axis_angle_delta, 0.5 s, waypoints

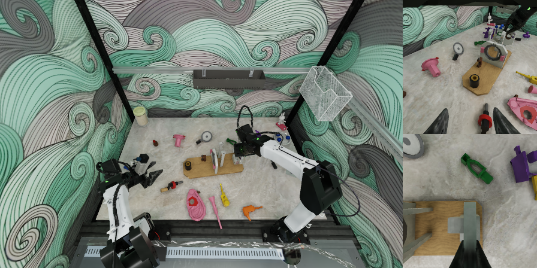R 377 -135 124, 48 7 -87, 14 -99 0, 12. L 231 273 195, 65 -66 -36, -71 -70 0, 56. Camera -132 66 861, 65 1 -76, 1 -100 0

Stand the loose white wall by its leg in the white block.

right position: 0.0 0.0 -1.4; rotation: -0.01 1.00 0.01 1.0; gripper: 0.0
left position: 0.0 0.0 0.0; rotation: -0.29 0.07 -0.96 0.4; gripper: 5.7
